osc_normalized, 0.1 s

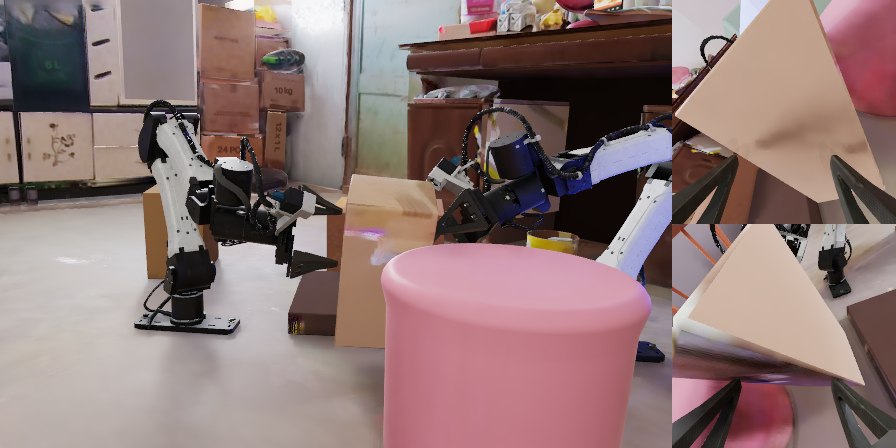R -121 -70 233, -30 86 -42, 87 6 -49, 94. L -134 98 230, 15 -98 -12, -65 0 -76, 94. Camera -1049 4 439, 98 10 -20, 10 -99 2

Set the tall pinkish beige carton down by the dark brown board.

[0.003, 0.008, -0.036, 0.013, 0.005, -0.005, -1.00, 0.001, -0.003, -0.049, 0.009, 0.007, 0.007, -1.00]
